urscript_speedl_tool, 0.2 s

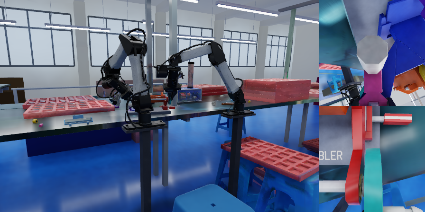R 68 179 1218, -7 93 37, 99 1 16, 10. L -151 182 1212, 64 66 39, -16 -39 91, 23. Camera 288, 0 18 98, 100 0 0

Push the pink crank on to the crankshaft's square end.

speedl(in_tool([0.000, 0.000, 0.000, 0.00, 0.00, 0.00]), a=5) # right
rq_move(255) # right
speedl(in_tool([-0.005, 0.001, -0.003, 0.00, 0.00, 0.00]), a=5) # left
rq_move(156) # left
